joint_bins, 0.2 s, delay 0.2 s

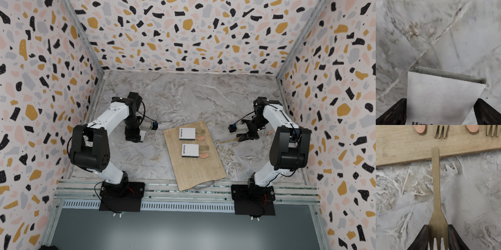R joints -3 94 64 -69 -23 -105, 247 -251 83, -12 40 -91, 98 20 -5, 25. L joints -9 90 62 -63 -1 76, 255 262 83, -2 1 -100, -100 -8 1, 77. Camera -190 14 960, 50 -1 -87, 2 -100 2

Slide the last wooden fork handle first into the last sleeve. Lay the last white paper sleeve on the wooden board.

107 98 98 121 130 115 26 85 132 132 129 129 85 179
